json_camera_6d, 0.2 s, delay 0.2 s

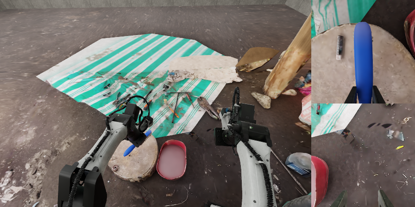R 282 149 639, 5 27 96, 100 3 -6, 40. L -80 185 742, 20 49 85, 74 49 -46, 20. Camera 813, -3 -68 -73
{"right": {"position": [0.282, 0.149, 0.639], "rotation": [0.047, -0.963, 0.265, 0.998, 0.031, -0.063], "gripper": 0.040}, "left": {"position": [-0.080, 0.185, 0.742], "rotation": [0.645, -0.718, 0.262, 0.737, 0.494, -0.461], "gripper": 0.020}}

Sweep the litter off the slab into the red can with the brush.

{"right": {"position": [0.282, 0.149, 0.639], "rotation": [0.047, -0.963, 0.264, 0.998, 0.031, -0.063], "gripper": 0.040}, "left": {"position": [-0.146, 0.127, 0.794], "rotation": [0.800, -0.599, 0.028, 0.521, 0.671, -0.528], "gripper": 0.000}}
